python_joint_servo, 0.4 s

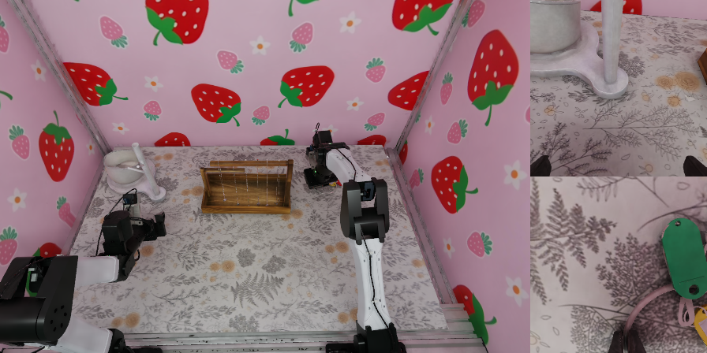R joints 6 144 123 -53 -2 -8, 545 -245 14, 26 7 -96, 24 -97 -1, 4. L joints -1 89 24 36 0 -4, 385 301 80, 88 -1 -48, 2 -100 6, 94. Camera -120 -48 883, 63 -2 -78, -2 -100 0
right.servo_j([0.100, 2.505, 2.141, -0.931, -0.042, -0.139])
right.gripper.move(0.004)
left.servo_j([-0.009, 1.546, 0.416, 0.633, 0.004, -0.064])
left.gripper.move(0.094)

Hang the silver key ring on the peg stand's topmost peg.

right.servo_j([0.070, 2.314, 1.971, -0.911, -0.148, -0.137])
right.gripper.move(0.001)
